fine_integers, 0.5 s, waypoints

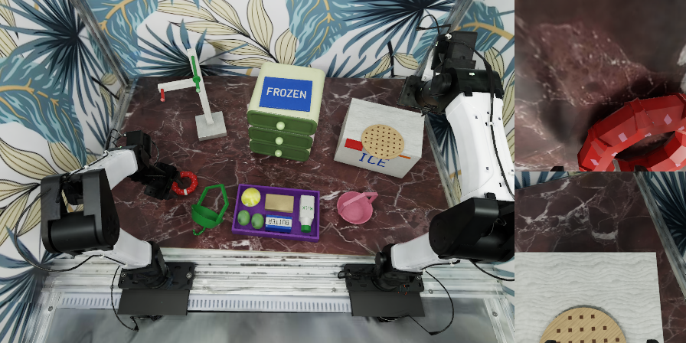R 388 -369 287, 60 -19 -77, -30 -95 -1, 50. L 254 286 32, 12 -31 -94, 92 -33 23, 38. Camera -127 11 844, 48 3 -88, 1 -100 -2
38779,-36902,28720,28379,-4442,10135,4994,25382,28645,3185,23202,15789,-1099,3848

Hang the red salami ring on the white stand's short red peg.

38793,-36903,28731,28375,-4442,10146,5009,25171,28538,2506,23322,15794,-1002,3797
